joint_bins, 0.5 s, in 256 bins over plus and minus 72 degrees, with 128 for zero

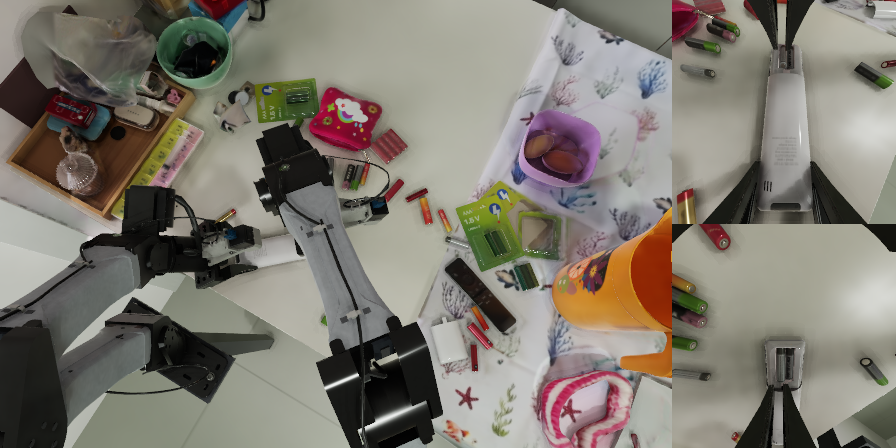R joints 51 133 113 -72 5 100, 291 104 48, 5 -8 -100, -76 -65 2, 10. L joints 26 72 15 -21 45 70, 201 199 13, 46 -56 -69, -76 -65 2, 48. Camera 155 -8 758, 22 13 -97, 49 -87 0

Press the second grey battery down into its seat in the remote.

128 127 120 136 128 128 15 128 128 128 128 128 128 12
